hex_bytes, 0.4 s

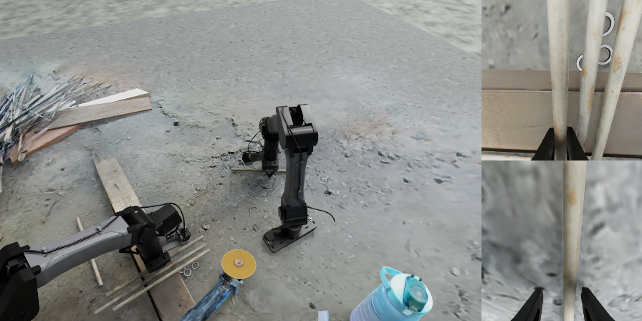R 122 889 741, 2 100 -3, 5 3 100, 41. L -252 819 316, -2 100 0, 58 1 -82, 13. Camera 902, 0 74 67, 100 0 0

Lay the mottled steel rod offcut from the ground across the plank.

8067FF7FC80880280C90E7F9801804800800800FFF
